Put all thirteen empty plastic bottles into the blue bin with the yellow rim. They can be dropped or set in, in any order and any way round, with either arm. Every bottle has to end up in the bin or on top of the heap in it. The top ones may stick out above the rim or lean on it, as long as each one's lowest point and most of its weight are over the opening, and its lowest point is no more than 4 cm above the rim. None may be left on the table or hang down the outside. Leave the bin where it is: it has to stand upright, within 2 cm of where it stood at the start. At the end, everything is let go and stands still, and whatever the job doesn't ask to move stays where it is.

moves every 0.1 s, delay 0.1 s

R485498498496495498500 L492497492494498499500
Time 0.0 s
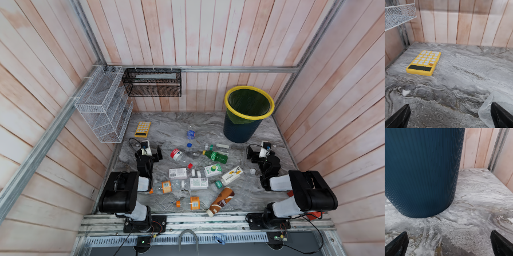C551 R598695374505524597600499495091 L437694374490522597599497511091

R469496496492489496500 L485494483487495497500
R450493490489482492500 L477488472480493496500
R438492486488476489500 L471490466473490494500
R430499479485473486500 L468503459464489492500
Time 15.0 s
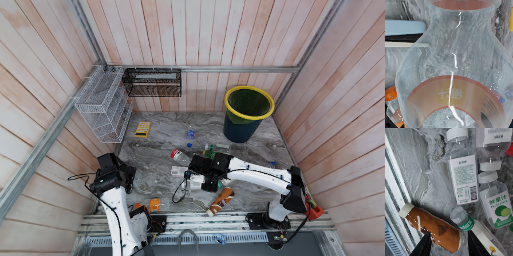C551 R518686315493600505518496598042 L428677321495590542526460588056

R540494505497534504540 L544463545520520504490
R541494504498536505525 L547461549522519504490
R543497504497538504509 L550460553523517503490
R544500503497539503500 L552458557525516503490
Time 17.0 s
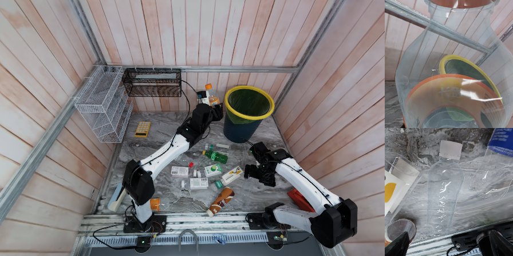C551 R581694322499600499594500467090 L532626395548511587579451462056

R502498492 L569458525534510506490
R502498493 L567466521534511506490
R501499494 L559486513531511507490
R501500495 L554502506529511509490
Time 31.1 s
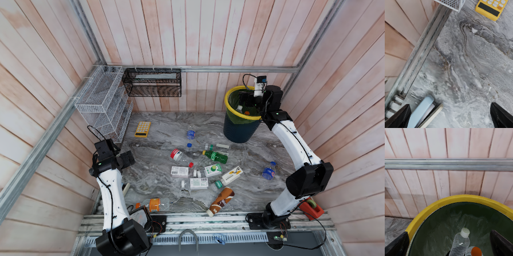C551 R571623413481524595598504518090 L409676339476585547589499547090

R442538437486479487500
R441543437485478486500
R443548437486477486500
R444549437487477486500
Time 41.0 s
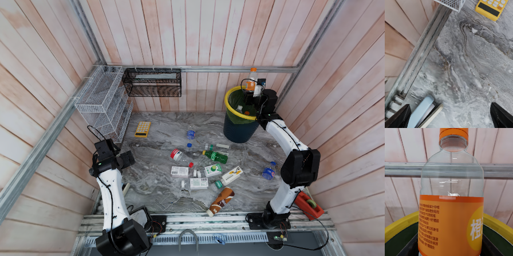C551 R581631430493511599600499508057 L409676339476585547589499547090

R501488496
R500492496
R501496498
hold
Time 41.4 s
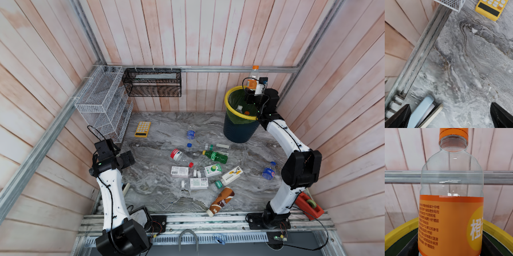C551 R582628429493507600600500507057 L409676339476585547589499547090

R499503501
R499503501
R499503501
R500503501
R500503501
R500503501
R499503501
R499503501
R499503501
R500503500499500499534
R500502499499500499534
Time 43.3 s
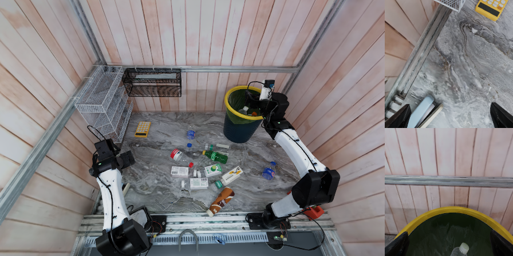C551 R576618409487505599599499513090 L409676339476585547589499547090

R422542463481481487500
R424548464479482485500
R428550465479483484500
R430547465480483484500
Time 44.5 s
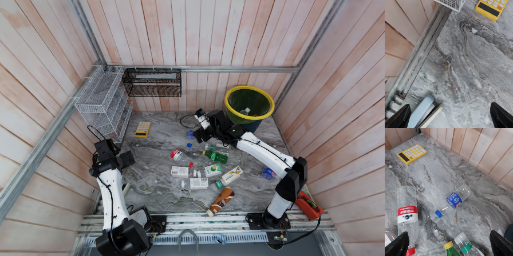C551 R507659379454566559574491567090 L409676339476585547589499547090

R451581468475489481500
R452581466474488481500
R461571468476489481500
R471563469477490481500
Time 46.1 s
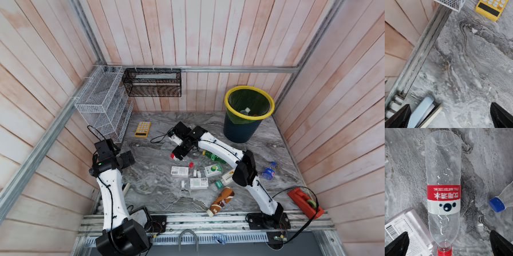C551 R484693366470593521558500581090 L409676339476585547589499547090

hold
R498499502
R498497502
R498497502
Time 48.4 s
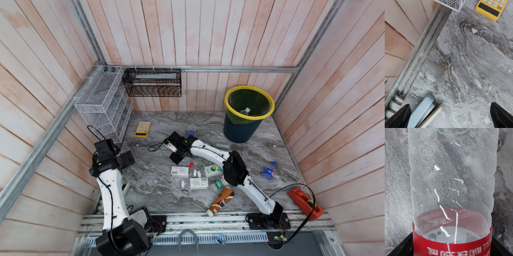C551 R476715368470593520557500582067 L409676339476585547589499547090

R499502503500501500460
R500502502500501500460
R502502501500501500460
R504491500
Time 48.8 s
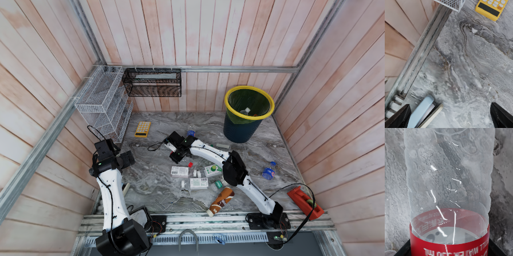C551 R475715368470593521558500582062 L409676339476585547589499547090

R507480500
R516458500499502499490
R525437500500503500490
R535419504503505503490
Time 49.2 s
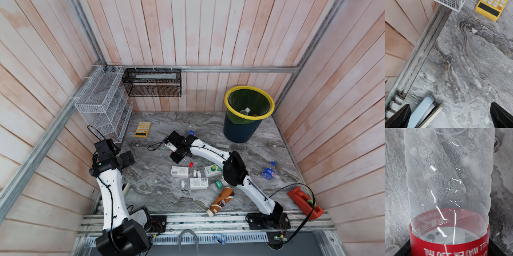C551 R476712368471594520558501581062 L409676339476585547589499547090

R546408509507507506490
R553399516511509509490
R555400520514510511490
R554407523516511511490
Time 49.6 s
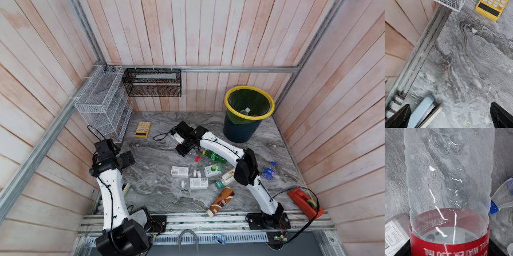C551 R488691370469591526563500577062 L409676339476585547589499547090

R553415524517511511490
R552418525518511511490
R553417526519511511490
R554413526520511511490
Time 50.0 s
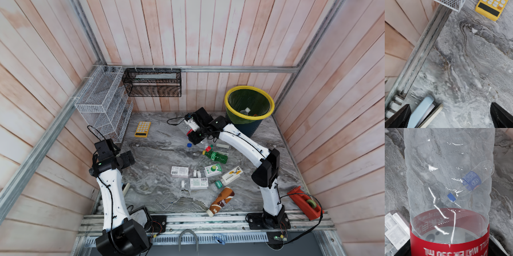C551 R503668378464584541572497569062 L409676339476585547589499547090

R555411526521511511490
R556410526522511511490
R557405526524511511490
R558402526525511511490
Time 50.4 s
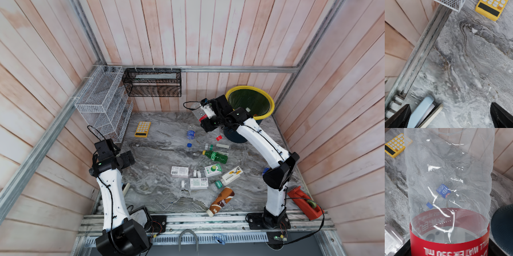C551 R520649387464574556581495558062 L409676339476585547589499547090

R559400525526512511490
R561403526526512511490
R563409526526513510490
R565421530526513509490
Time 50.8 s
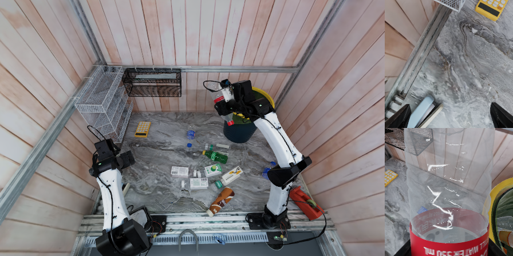C551 R537626398467558575589494544062 L409676339476585547589499547090

R563433535525513509490
R560455542525512508490
R558468546526512508490
R554493547527512509490
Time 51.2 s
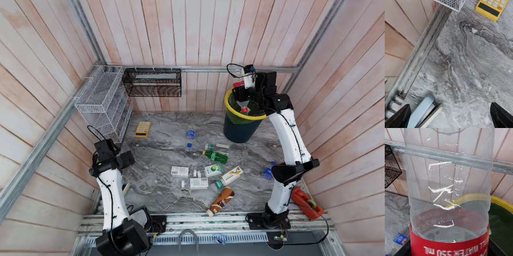C551 R559615411478542588596494527062 L409676339476585547589499547090

R552502544529512510490
R545497533533511511490
R539482526538510512490
R524463512535506509490
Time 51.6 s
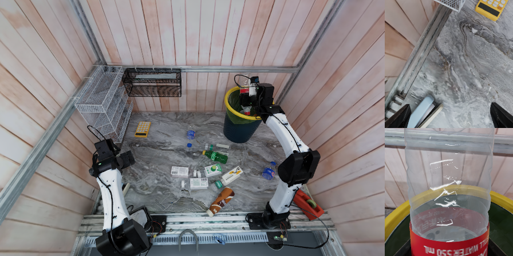C551 R576639427489536593599497513062 L409676339476585547589499547090

R513449501531503507490
R506439494526501504490
R504444491521501503490
R504451489516501502490
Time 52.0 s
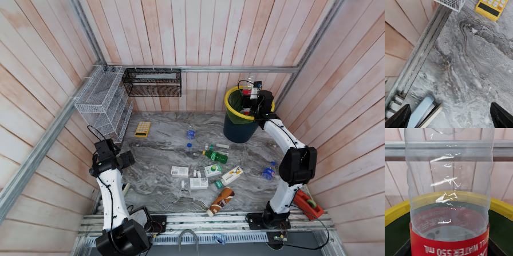C551 R580640431491521597600501509062 L409676339476585547588499547090

R504456488514500502490
R505459487513500502490
R504460487512500502490
R503463489511500501490
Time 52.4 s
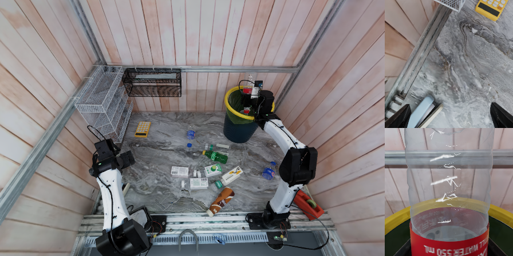C551 R580637431491516598600501509062 L409676339476585547588499547090

R503470492508501501490
R502486497504501500490
hold
R501507503
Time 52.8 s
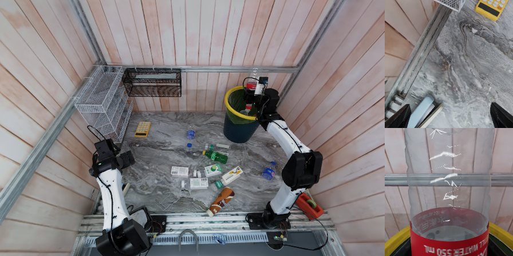C551 R580626428491506599600501509062 L409676339476585547588499547090

R500508503
R500508503
R500508503
R500508503
R500508503
R500508503
R500507502
R500507502
R500506502
R500504501
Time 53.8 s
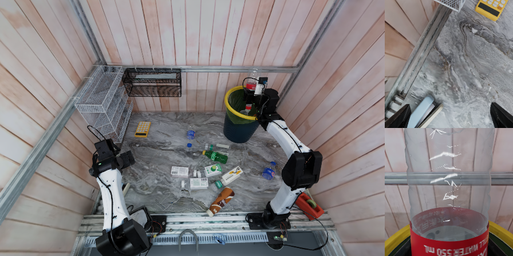C551 R580627428491507599600501509062 L409676339476585547588499547090

R501501501
hold
R501498500
R501498500
R501498500
hold
R500498500
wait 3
R500498499501500500530
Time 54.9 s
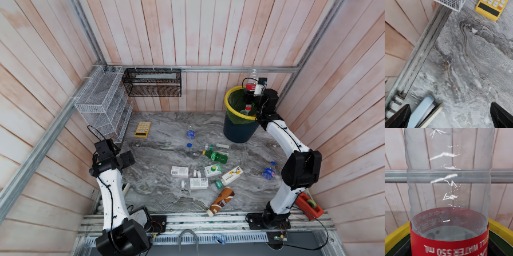C551 R580629429491508599600501508062 L409676339476585547588499547090

R500498498501499500530
R500496492501499500526
R501495486
R502487467
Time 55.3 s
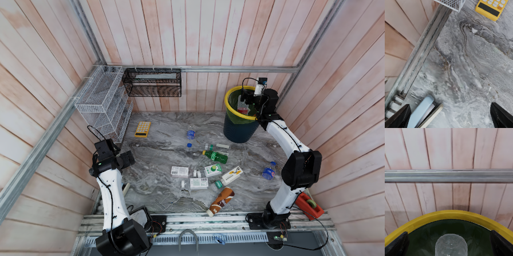C551 R580629429492508599600501508090 L409676339476585547588499547090

R503477449
R489471438498498502500
R473470438495497503500
R453487444487496504500
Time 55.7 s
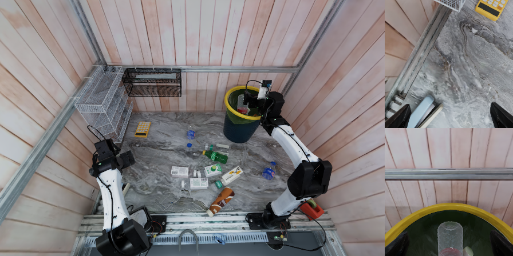C551 R581623417492509599600501508090 L409676339476585547588499547090

R438511451479495504500
R433526458475496504500
R435529459474498503500
R437533462475500503500
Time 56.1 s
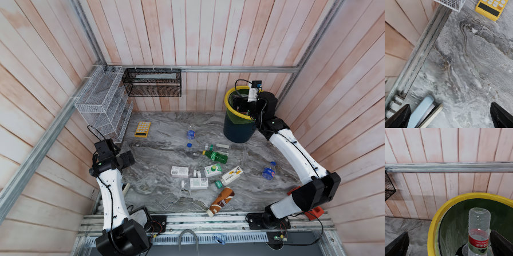C551 R559621402483522596599506516090 L409676339476585547588499547090

R438539467475502502500
R443559476474504501500
R447572482473506501500
R454580488474508501500
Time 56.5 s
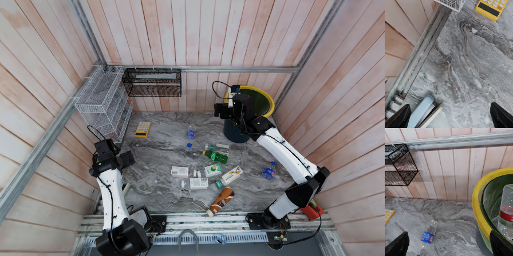C551 R536629393479540589598512518090 L409676339476585547588499547090

R458580492476508502500
R461579495479509503500
R462578496480509503500
R462576497481510503500
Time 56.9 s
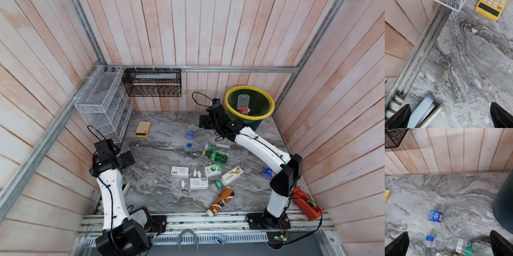C551 R521655392483561578598515510090 L409676339476585547588499547090

R461575498481510503500
R464572497482510503500
R467571496482509502500
R473563494483508502500
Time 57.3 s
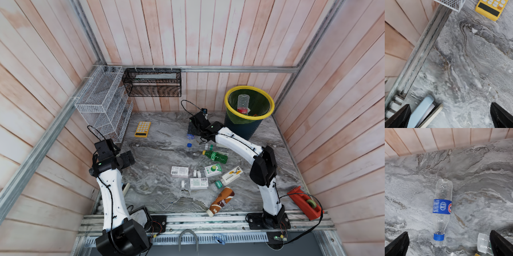C551 R508679395488573568598517499090 L409676339476585547588499547090

R476555492484507502500
R486536489488505501500
R493520487491503500500
R499509486493502499500
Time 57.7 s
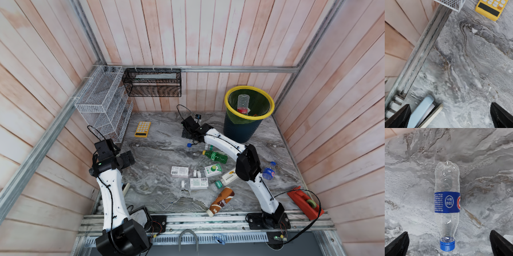C551 R501694397491579560598519490090 L409676339476585547588499547090

R499505487495501499500
R499508488495500499500
R500512487495500498500
R500511489496499498500
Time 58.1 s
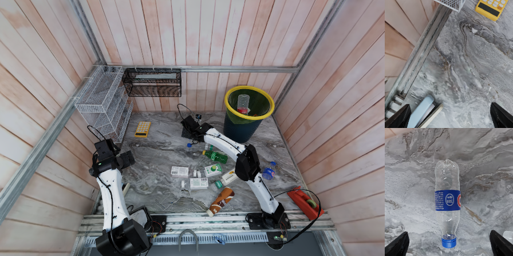C551 R501693396491580559597520488090 L409676339476585547588499547090

R500510491497499498500
R502509494497500498500
R503505498
R502501500
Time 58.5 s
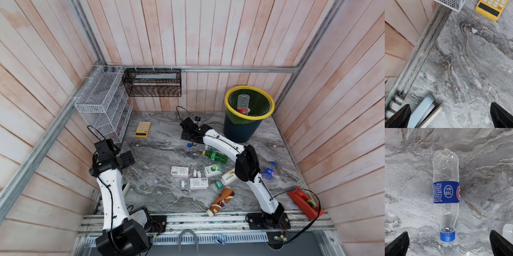C551 R501695393491582556598518488090 L409676339476585547588499547090

hold
hold
hold
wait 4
R500499502
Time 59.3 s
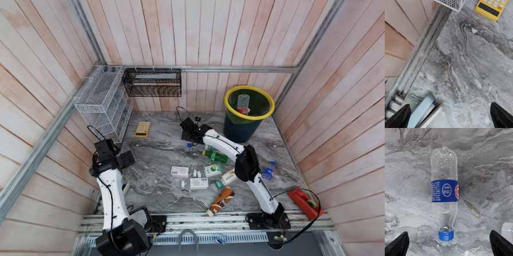C551 R501696393492583556598518488090 L409676339476585547588499547090

R500498502
R500498502
R500497502
R500497501
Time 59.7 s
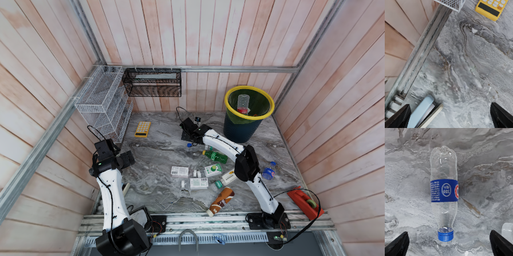C551 R501696393492583556598517488090 L409676339476585547588499547090

R500497501
hold
hold
R495514508506499502486
R490529515511499504486
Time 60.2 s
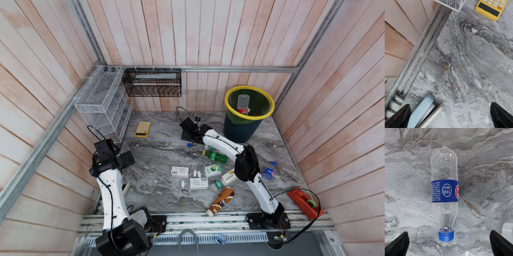C551 R501696393492582556598518488087 L409676339476585547588499547090

R489545528511500504492
R487543541511500504500
R486528543511500505500
R492518536508500503500
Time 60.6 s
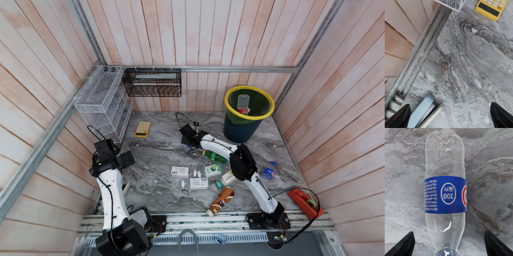C551 R498712398490580559597520489077 L409676339476585547588499547090

R496502524507500502500
R500500500500500500500
R500500500
R502501496
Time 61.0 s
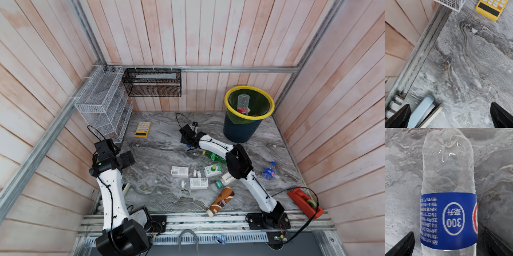C551 R497716402490578561597521489077 L409676339476585547588499547090

R503501498
R502499501
R502497505
R501497505499501499460
R502500504500501499460
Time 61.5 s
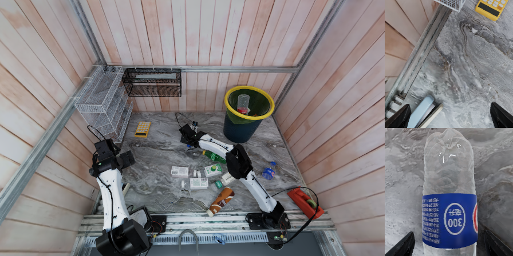C551 R496714403490578561597521489067 L409676339476585547588499547090

R504504501499500499460
R505506500499500499460
R504505500499500499460
R504505500499500499460
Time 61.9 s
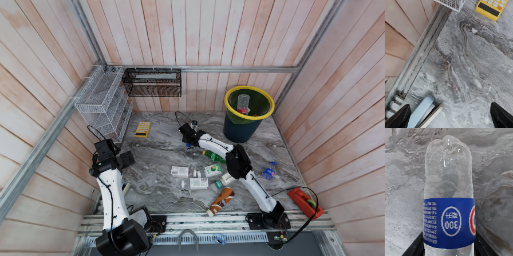C551 R496713403489578562597522489050 L409676339476585547588499547090

R504494499
R504483498
R505461495
R507439493
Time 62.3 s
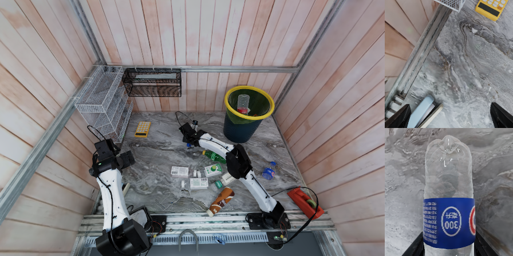C551 R497713403491579561597520488050 L409676339476585547588499547090

R514417495503499501490
R521402496507499502490
R532393496510497502490
R538386498513497503490
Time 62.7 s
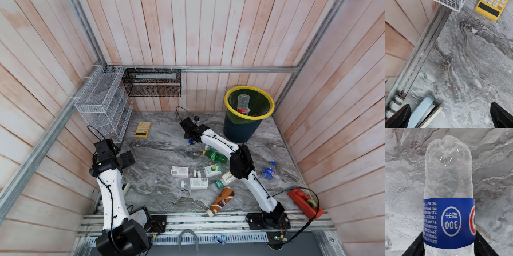C551 R501699402492580560598518489050 L409676339476585547588499547090

R544389499514496502490
R546398499514496501490
R548407498514495499490
R548412497514494497490
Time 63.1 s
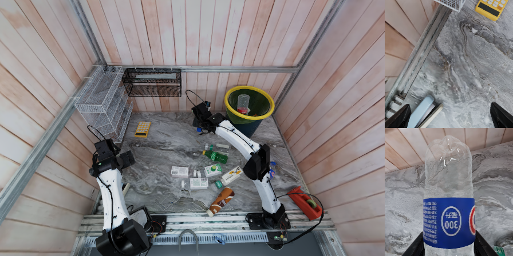C551 R515665404488570570597523493050 L409676339476585547588499547090

R549412497515494497490
R549409497516494498490
R551407498517494498490
R553403499519495499490
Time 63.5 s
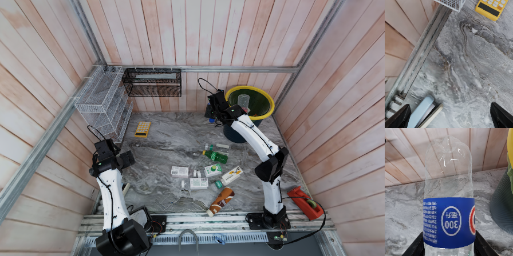C551 R529648406489564576598520497050 L409676339476585547588499547090

R558410500520495498490
R561418501521495498490
R565434504523496497490
R565446510525496496490
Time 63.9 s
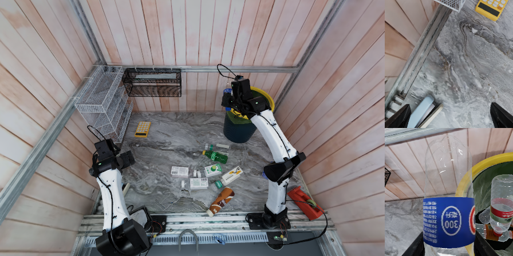C551 R550629409490554584598517500050 L409676339476585547588499547090

R563461515527497495490
R560464521531496495490
R556468521534496494490
R553465521537497493490
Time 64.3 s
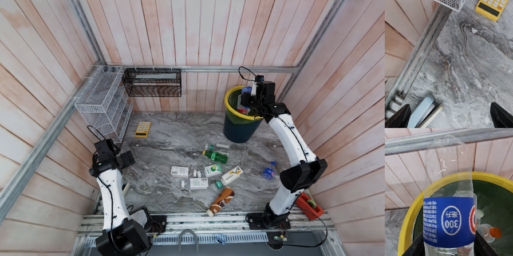C551 R575631414496545589599511499050 L409676339476585547588499547090

R545461518538497493490
R538458515538497492490
R519456506533496494490
R503455499527495496490
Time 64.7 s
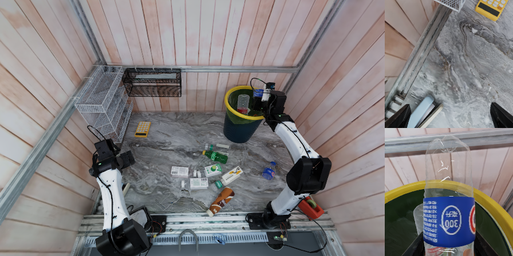C551 R594639421501529596600505498050 L409676339476585547588499547090

R494451495522495498490
R493456493517496498490
R494457492515497499490
R495460491514498499490
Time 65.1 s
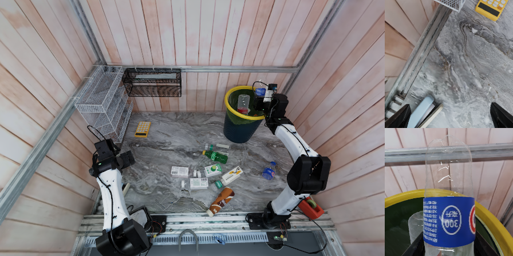C551 R595637423499520598600503500050 L409676339476585547588499547090

R495462491513498499490
R496463491512498499490
R496465492511498499490
R497473494509499500490
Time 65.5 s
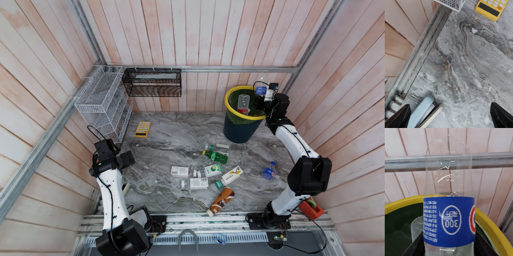C551 R595632422498514599600502501050 L409676339476585547588499547090

R497486497505499500490
R498499501
R498506502
R498508502
